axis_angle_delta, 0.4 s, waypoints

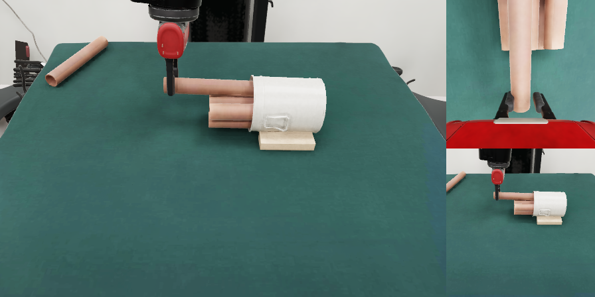R 549 -68 73, 21 -2 -98, 98 -1 21, 26. Camera 1063 0 404, -73 3 -68, 0 100 3

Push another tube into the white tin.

position: -0.2 2.8 0.0; rotation: 0.00 0.65 0.76 0.2; gripper: 1.4
